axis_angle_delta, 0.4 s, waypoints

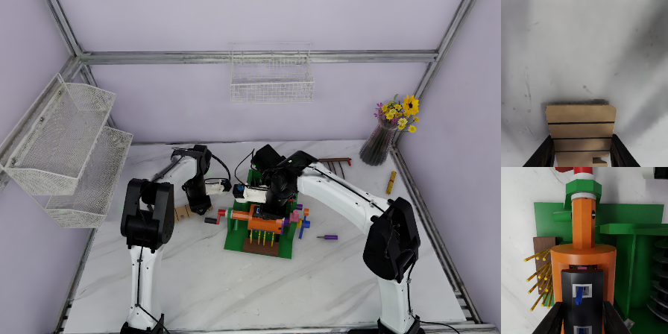R 329 -1 139, 12 22 -97, 98 -17 8, 35. L 428 220 16, 1 3 -100, -94 -34 -2, 51. Camera -116 60 878, 64 -2 -77, -2 -100 0

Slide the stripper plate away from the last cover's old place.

right position: 0.0 0.2 0.2; rotation: 0.96 -0.18 -0.23 0.8; gripper: 0.0
left position: -0.1 -0.2 -0.2; rotation: -0.09 0.20 -0.98 0.8; gripper: 1.1
